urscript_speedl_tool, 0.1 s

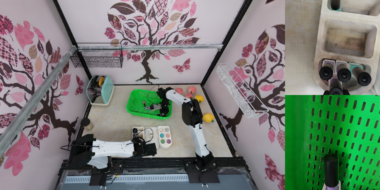R 161 860 514, -6 98 -18, 0 18 98, 40. L -50 814 246, -10 86 49, 99 2 17, 14. Camera 887, -1 76 64, 100 1 0

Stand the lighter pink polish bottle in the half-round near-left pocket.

speedl(in_tool([0.000, 0.000, 0.000, 0.00, 0.00, 0.00]), a=5) # right
rq_move(153) # right
speedl(in_tool([0.000, 0.000, 0.000, 0.00, 0.00, 0.00]), a=5) # left
rq_move(255) # left
